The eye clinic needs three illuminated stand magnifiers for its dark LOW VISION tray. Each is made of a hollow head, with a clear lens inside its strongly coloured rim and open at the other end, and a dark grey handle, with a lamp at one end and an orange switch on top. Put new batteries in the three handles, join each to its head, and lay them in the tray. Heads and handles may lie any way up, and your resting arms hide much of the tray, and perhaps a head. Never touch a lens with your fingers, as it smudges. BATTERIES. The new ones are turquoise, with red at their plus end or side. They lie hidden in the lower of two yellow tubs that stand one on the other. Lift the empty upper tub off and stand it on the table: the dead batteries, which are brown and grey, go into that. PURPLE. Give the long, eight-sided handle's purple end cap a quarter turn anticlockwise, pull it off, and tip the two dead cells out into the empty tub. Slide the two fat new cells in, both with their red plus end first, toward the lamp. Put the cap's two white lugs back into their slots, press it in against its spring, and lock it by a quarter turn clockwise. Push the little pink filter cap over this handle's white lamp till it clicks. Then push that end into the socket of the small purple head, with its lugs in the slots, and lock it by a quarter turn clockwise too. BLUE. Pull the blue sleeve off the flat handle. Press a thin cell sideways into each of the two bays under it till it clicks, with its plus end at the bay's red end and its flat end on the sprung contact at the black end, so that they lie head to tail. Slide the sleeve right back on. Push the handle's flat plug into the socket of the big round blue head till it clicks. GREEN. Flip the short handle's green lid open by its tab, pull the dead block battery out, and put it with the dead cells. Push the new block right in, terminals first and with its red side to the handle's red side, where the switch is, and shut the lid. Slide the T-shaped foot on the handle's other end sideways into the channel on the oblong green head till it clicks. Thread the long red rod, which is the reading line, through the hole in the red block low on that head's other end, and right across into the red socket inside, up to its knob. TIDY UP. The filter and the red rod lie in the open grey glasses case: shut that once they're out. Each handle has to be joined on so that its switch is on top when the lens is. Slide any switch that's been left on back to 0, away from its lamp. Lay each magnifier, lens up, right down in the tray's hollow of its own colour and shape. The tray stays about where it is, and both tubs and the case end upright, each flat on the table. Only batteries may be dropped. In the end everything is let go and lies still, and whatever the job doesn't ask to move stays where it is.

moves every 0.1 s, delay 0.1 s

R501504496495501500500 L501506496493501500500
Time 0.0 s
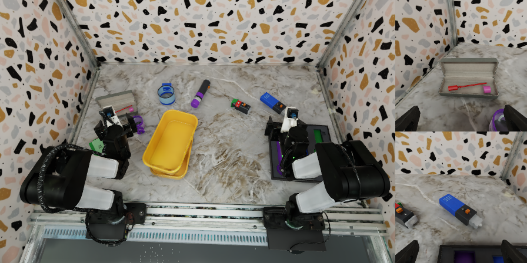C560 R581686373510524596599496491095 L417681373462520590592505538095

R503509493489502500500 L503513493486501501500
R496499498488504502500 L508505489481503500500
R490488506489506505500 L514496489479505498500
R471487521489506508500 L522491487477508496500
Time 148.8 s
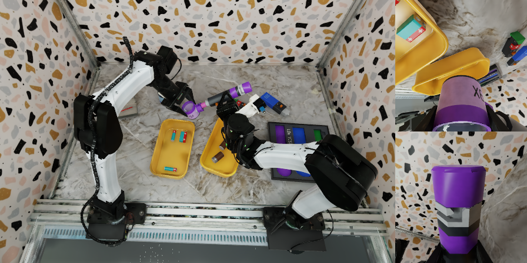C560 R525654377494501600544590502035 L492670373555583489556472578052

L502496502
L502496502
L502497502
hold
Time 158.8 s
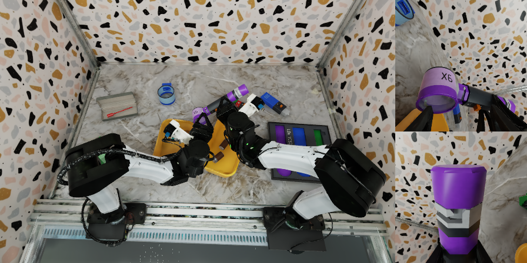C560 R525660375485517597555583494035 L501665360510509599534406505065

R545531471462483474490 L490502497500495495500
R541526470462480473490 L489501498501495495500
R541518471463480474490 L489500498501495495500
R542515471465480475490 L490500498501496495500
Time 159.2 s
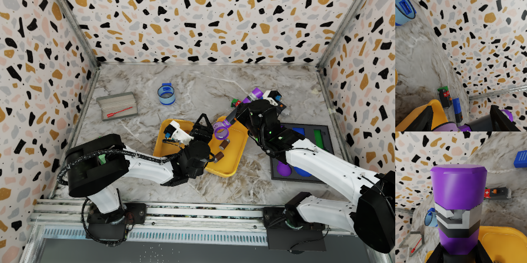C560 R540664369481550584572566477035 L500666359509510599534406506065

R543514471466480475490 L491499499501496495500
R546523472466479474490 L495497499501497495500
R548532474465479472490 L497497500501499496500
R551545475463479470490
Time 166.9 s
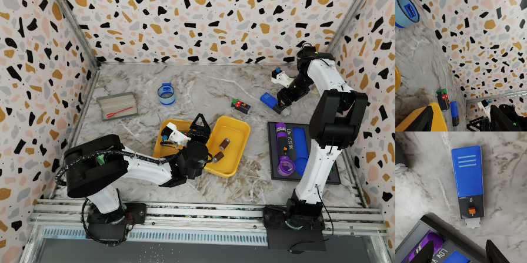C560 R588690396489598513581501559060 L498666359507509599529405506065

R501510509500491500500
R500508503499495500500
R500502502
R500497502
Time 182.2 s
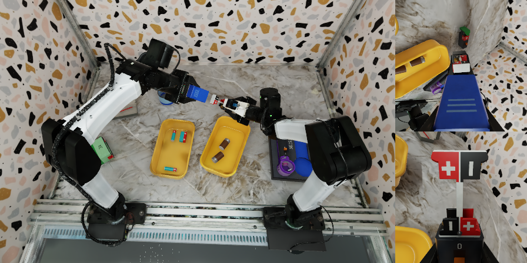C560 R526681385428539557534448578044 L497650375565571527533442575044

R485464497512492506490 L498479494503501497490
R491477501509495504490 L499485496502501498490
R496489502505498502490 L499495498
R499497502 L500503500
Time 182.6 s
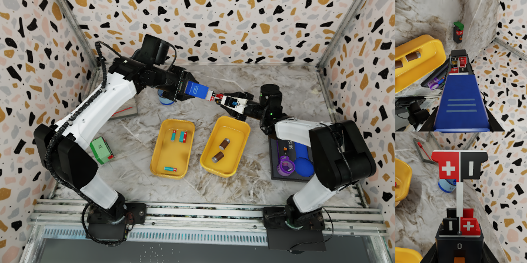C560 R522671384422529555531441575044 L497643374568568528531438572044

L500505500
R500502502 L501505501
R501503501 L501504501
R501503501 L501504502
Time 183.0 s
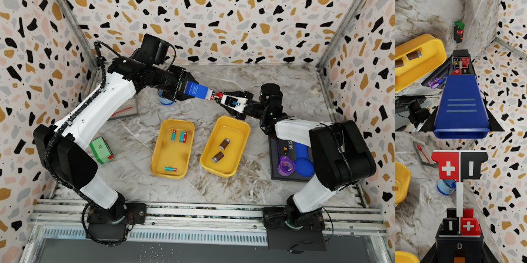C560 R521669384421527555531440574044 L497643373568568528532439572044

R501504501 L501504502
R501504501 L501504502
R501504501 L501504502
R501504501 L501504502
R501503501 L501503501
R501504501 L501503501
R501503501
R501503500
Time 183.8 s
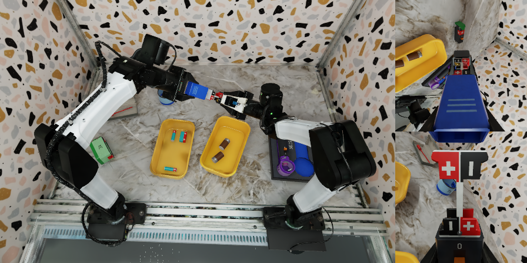C560 R521669384421527555531440574044 L497644374568568527532439573044

R500503500
R500503500
R500503500
R500503500
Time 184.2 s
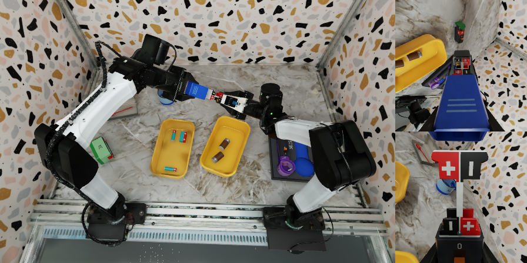C560 R522669384422527556531440574044 L497644374568568527532439573044

R500502500
hold
hold
hold
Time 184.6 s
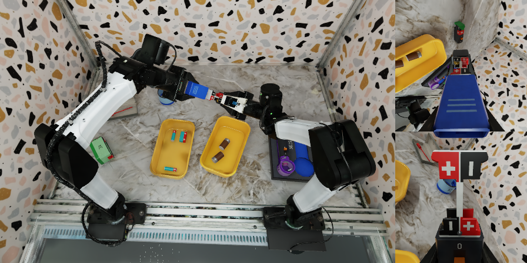C560 R522670384422528555531440574044 L497643374568568528532439573044

hold
L488511497496496505490
L477520493491492510490
L458533487485487517490
L442541482480482523490
L430546478477478526490
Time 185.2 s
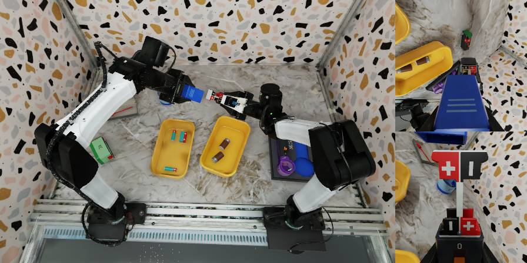C560 R522670384422528555531440574044 L491649373560576527532446578044

L426546475476477528490
L425545474477476528490
L425543475477476528490
L430546479479478526490
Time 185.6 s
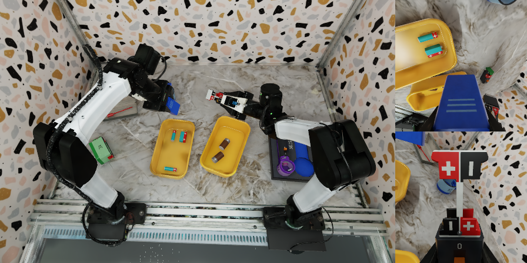C560 R522670384422528555531440574044 L471662371533592522525469592044

L435549483481479525490
L447558486484482520490
L457563489487485517490
L468561490490489512490
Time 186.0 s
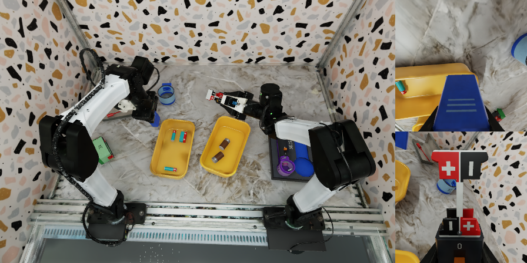C560 R522670384422528555531440574044 L454678368509599511511488599044

L476556492492492509490
L484542492494495506490
L488531490494497505490
L491518489495498504490
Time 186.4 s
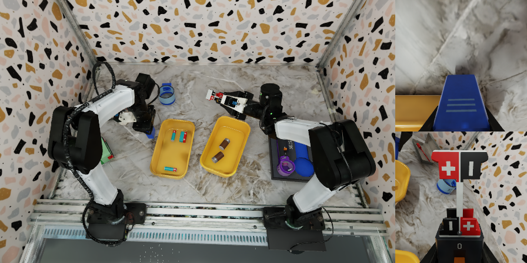C560 R522670384422528555531440574044 L449695367502600505506495600044

L491511487494498504490
L491506487494498504490
L491504487494498504490
L491504486494498503490
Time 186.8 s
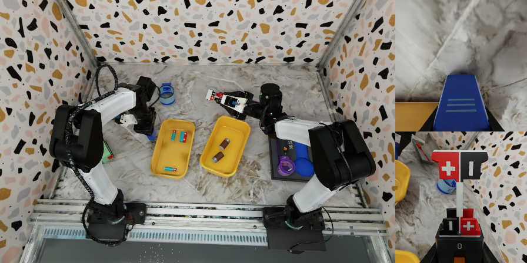C560 R522670384422528555531440574044 L449698367502600505506495600044

L491504486493498503490
L491504486493498504490
L492503486493498503490
L493502486494498503490
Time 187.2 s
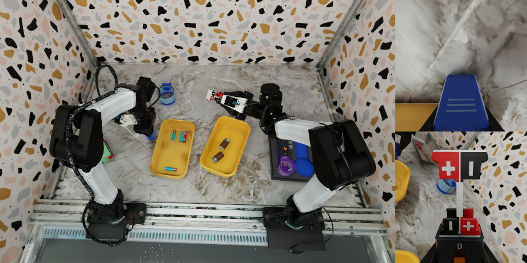C560 R522670384422528555531440574044 L448698367501600505505495600044

L494501489495498503490
L496501492497499502490
L498500495
L499500497
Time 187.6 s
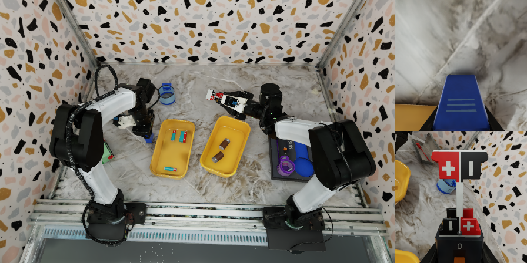C560 R522670384422528555531440574044 L447699364498600500504500600044

L500500499
hold
L501499502
L501499502
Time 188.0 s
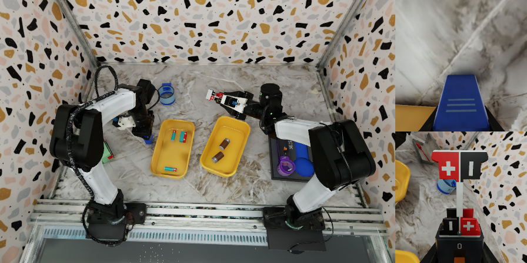C560 R522670384422528555531440574044 L446699364498600499504501600044

L501499502
L501499502
L501499502
L501499502
L501499502
L501499502
L501499502
L501499501
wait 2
L500499500500500500517
L500499500500500500517
L500498498499500500514
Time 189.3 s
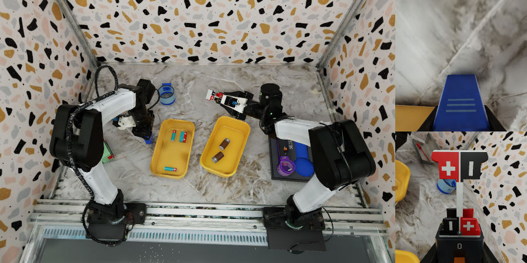C560 R522670384422528555531440574044 L446699364498600500504500600053

L500498497
L499491494497500500500
L499483492496500501500
L500473493497501500500
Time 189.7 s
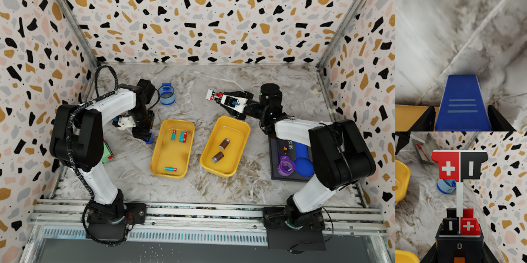C560 R522670384422528555531440574044 L446699363498600499504502600060

L500465497499502500500
L502469499500511500500
L504476500500519501500
L506486499498533502500
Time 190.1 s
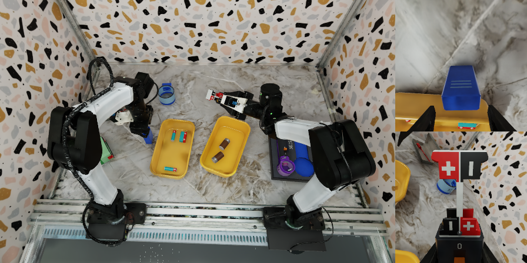C560 R522670384422528555531440574044 L446691364498600499507501600060

L507490500498543503500
L510491501497551504500
L511493502496554505500
L514495503496555505494
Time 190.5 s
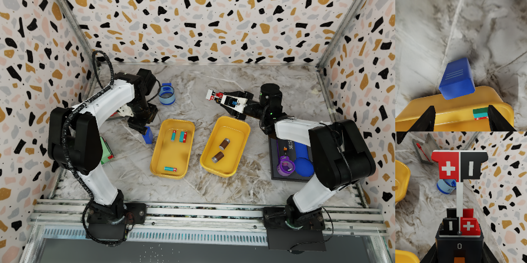C560 R522670384422528555531440574044 L449687365496600501542501591060

L515499503495555506494
L521502503494555506484
L526503505494554506487
L532505506494554506480
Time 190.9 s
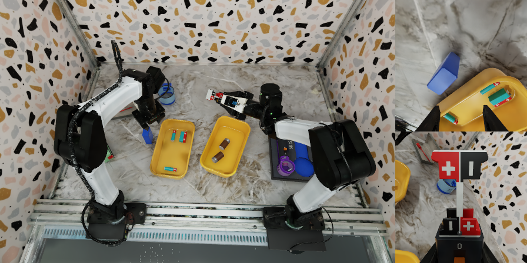C560 R522670384422528555531440574044 L455685366493600501581505558046

L534506506495554506487
L534508506496550505488
L534509506497546505495
L526514506498534504500
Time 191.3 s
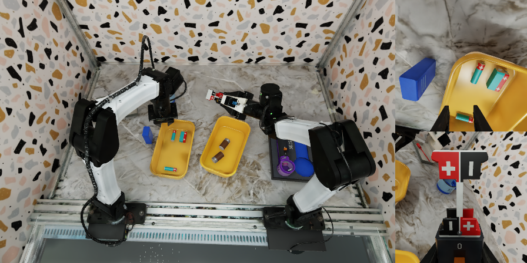C560 R522670384422528555531440574044 L467687367491600502599509511026

L520519506499524503500
L509520504498513502500
L503519503498506502500
L500516501498503502500
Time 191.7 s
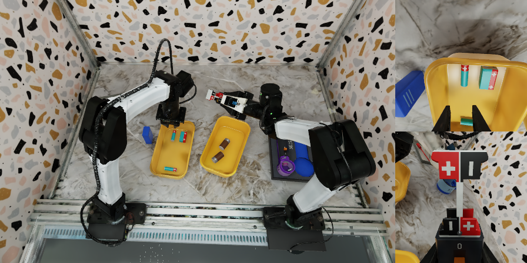C560 R522670384422528555531440574044 L473690367490599503599511489025

L500513500499502502500
L500511500499502502500
L500509501499502502500
L500508500499502502500
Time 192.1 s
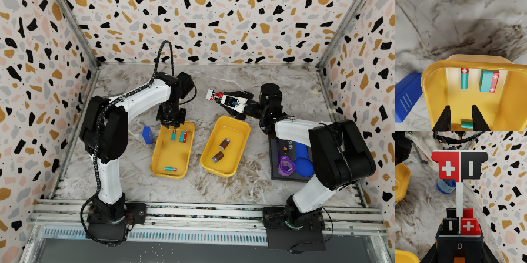C560 R522670384422528555531440574044 L473692367489599503599511489025

L500508500499502502500
L500508500
L501506500
L501503499
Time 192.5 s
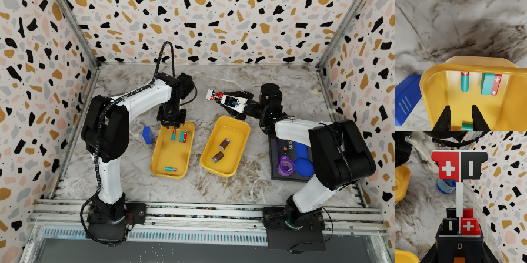C560 R522670384422528555531440574044 L473694367488599502599512488025

hold
hold
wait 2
L501504503501500499500
L503510507503500498500
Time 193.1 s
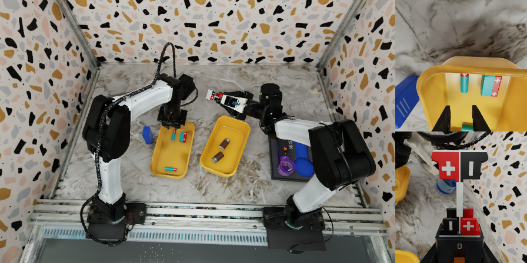C560 R522670384422528555531440574044 L473694367488599502598513487025

L502522508503500498500
L501531508503500498500
L499535505501500499500
L498533503
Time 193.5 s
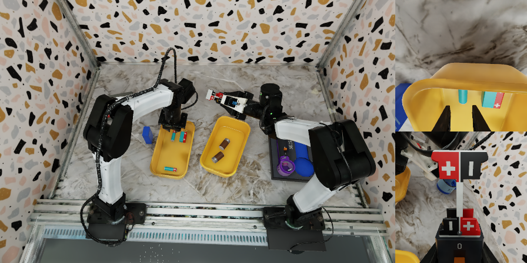C560 R522670384422528555531440574044 L473701367488599503598512486025

L498522503500500500500
L498513502
L499506504
L499503503
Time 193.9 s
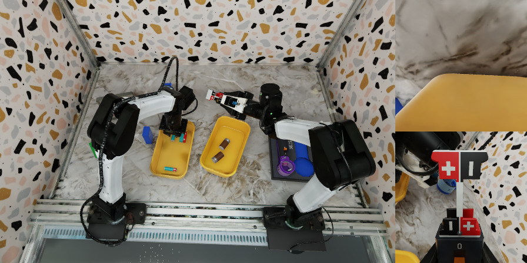C560 R522670384422528555531440574044 L473708366488599502598513485025

L499501503
L498500503
L498500502
L498500502
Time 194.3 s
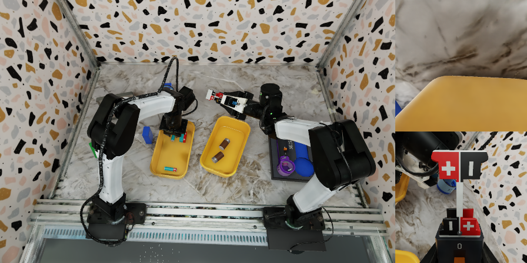C560 R522670384422528555531440574044 L473709367488599503598512485025

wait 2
L499500501499499500475
L499500501499499500475
R500501499499500501490 L499500500499499500487
R500501499498500501490 L499500500499499500487
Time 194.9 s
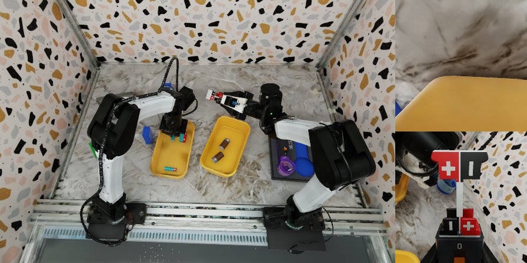C560 R522670384422528555531440574044 L473709367488599503598512485013

R497504496491500504490 L498497497498499501487
R494506494483501507490 L498494494497500501490
R488509490470502512490 L499483493
R482512486460502515490 L501473493
R478512482453502517490 L510456502506498495490
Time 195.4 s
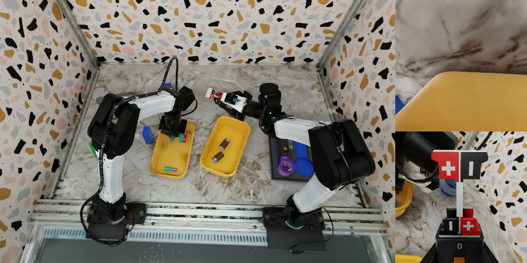C560 R520671383420529552536455582044 L472708365486599500598514485013

R477513479449503517490 L518442510513497489490
R478513478447504516490 L530422517525495480490
R478513477446505514490 L539408523535493471490
R479512477448505512490 L546402523542493465490
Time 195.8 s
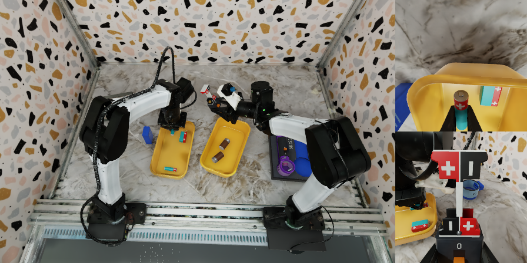C560 R512672379415534540543500590044 L474694369494599511599507490013

R480510477449505510490 L549404520545494463490
R483508480459503508490 L548414517545494462490
R486505484467502506490 L547420518546494461490
R492505489480501503490 L542430516543494464490
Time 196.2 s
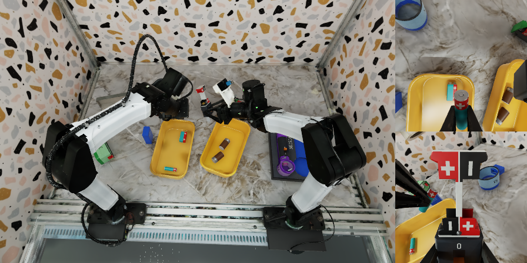C560 R506674374412537529544542580044 L485670371523585547597478492013

R495503493489500501490 L539434515541495466490
R498502495495499500490 L534448516532497473490
R498502496497499500490 L528461515524499479490
R498502496 L519471515517499485490
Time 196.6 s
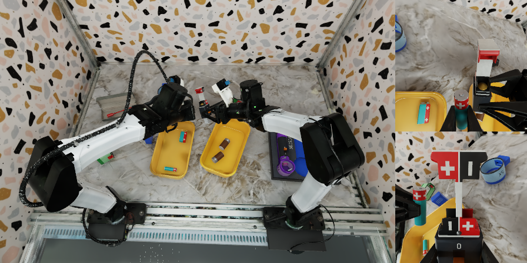C560 R504674373411538526544552574044 L493664372538563568591459488013

R498502496 L513480513511499490490
R498502496 L511484509508500493490
R499502497 L510484506507500494490
R499502498 L509479505508501493490
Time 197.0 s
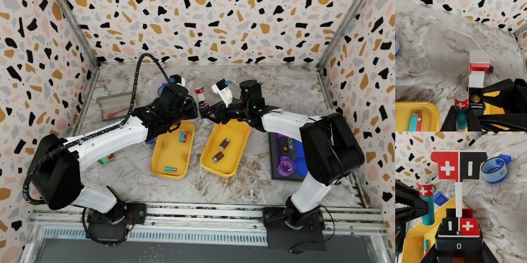C560 R504674372411538525543553573044 L495664374539559571589456487013

L509477504508501493490
L509477504508501493490
L509477504508501493490
L508479504507501493490
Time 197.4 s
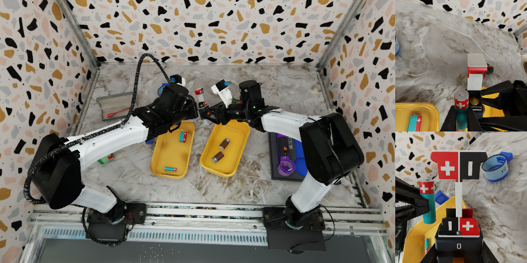C560 R504675372411539524543553573044 L496663375540558571589456487013

L507481502506501494490
L505485501505501495490
L503489499503500497490
L501492499
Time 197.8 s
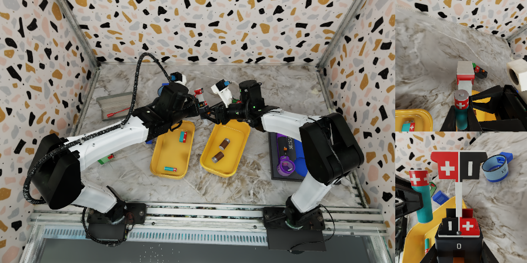C560 R504674372411538524543553573044 L498660376542553574587453484013

L500498499
hold
L498502500
L498502500
L498502500
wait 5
L501503501
L502505503499501500490
L503506504
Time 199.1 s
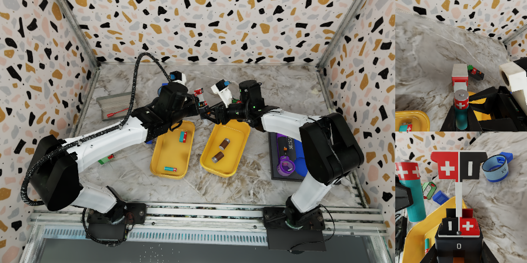C560 R504674372411538524543553573044 L498658375543551574586451484013

L503507506498501500490
L504507505
L505507504
L505506504
L505505504
L505505505
L505505505
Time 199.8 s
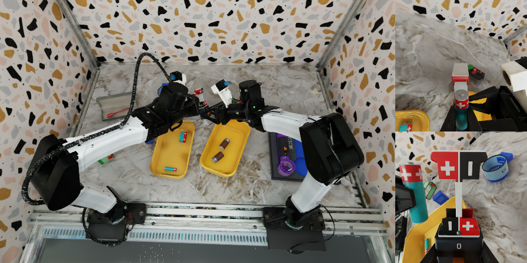C560 R504674372411538524543553573044 L498659376543552574586452484013

L505503507
L505499508
L505495507
L504496506
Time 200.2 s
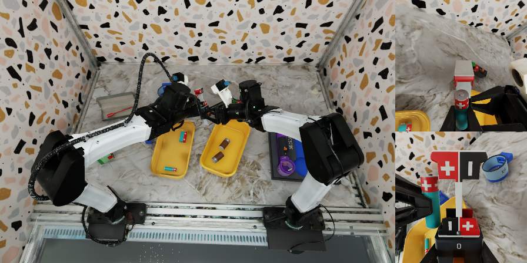C560 R504675372411539524543553573044 L499662376543554572587452484014

L503495505
L504494505
L503494505
L503494505
L503494505
L503494505
R500498499 L503494504
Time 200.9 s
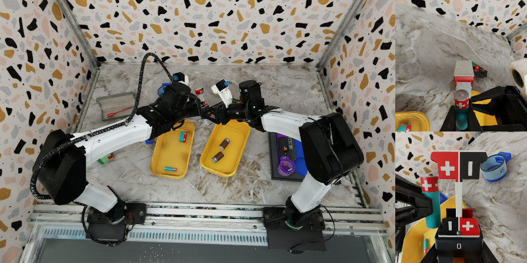C560 R504675372411539525544553573044 L499662377543555572586452484014

R499498498 L502494503
R499498497 L501495502
R499498498 L500497501
L498502499
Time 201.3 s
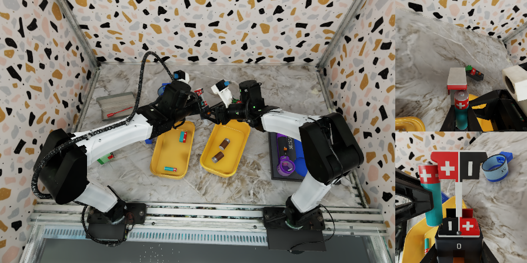C560 R504675372411539524543554573044 L500660378545552573585450483014

L498502498
L498502498
L498502498
L498502498
L498502498
L498502498
L498502499
L498502499
L499501499
hold
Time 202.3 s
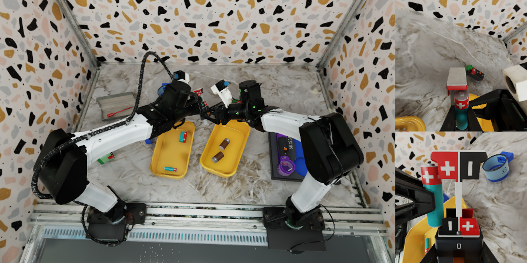C560 R504675372411538524542553573044 L500661378544552573585451483014

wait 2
L499500500
L498500501
L498500501500499500490
L497501501
hold
